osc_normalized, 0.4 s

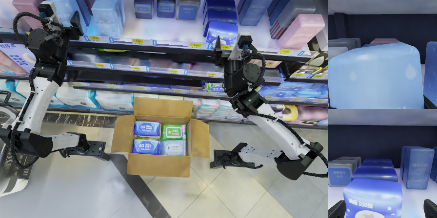R 338 -238 494, 98 0 18, 0 -100 2, 93. L 416 379 495, 98 0 17, 0 -100 0, 78. Camera -149 -21 966, 39 1 -92, 7 -100 2

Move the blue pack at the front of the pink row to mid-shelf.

[0.000, 0.000, 0.000, 0.000, 0.000, 0.000, -1.00, -0.069, 0.001, 0.373, 0.001, -0.135, 0.001, -0.29]
